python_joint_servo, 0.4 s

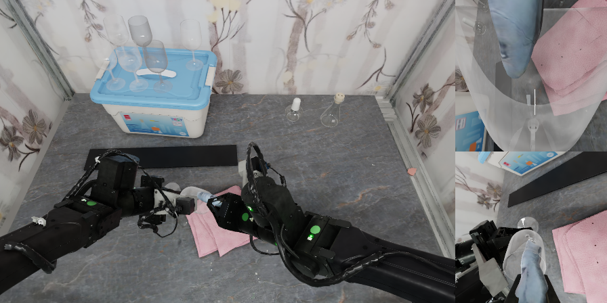R joints 54 81 45 4 0 61, 248 31 159, 50 68 -53, 12 -66 -74, 21. L joints -21 78 36 -4 24 76, 301 127 96, 46 -59 -66, -80 4 -60, 6. Camera -6 -2 712, 58 2 -81, 2 -100 -1
right.servo_j([0.935, 1.411, 0.787, 0.068, -0.001, 1.058])
right.gripper.move(0.021)
left.servo_j([-0.359, 1.360, 0.621, -0.069, 0.419, 1.319])
left.gripper.move(0.006)

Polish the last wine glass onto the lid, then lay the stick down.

right.servo_j([0.883, 1.418, 0.794, 0.057, 0.028, 0.254])
right.gripper.move(0.000)
left.servo_j([-0.370, 1.356, 0.643, -0.063, 0.411, 1.310])
left.gripper.move(0.000)
